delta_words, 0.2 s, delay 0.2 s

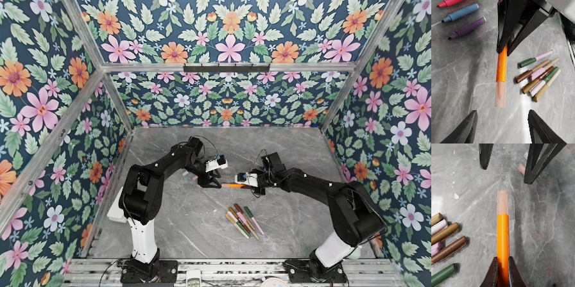R 118 816 430, -68 71 19, 3 -23 97, 14. L 5 790 438, 74 66 -15, 1 -23 -97, 56. Camera 903, -1 77 64, 100 1 0

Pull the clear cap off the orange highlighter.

R left 13 near 2 ccw 2 tipleft 2 close 14 L right 10 down 30 near 6 tipnear 3 tipleft 3 open 1
